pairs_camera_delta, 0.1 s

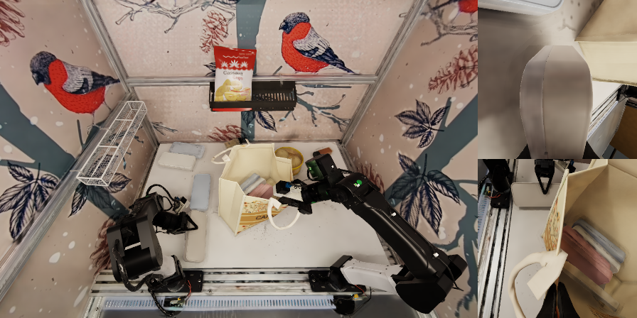R 144 148 670, -69 37 62, 3 -84 54, 4. L -194 291 830, 68 45 59, 74 -43 -52, 27. Camera 887, -1 -64 -77

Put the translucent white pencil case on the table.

R: position x=+0 y=+0 z=+0 rotation rx=+0.0 ry=+0.1 rz=+0.0 grip=-4 | L: position x=+6 y=+7 z=+1 rotation rx=-0.5 ry=+1.9 rz=-1.6 grip=-7
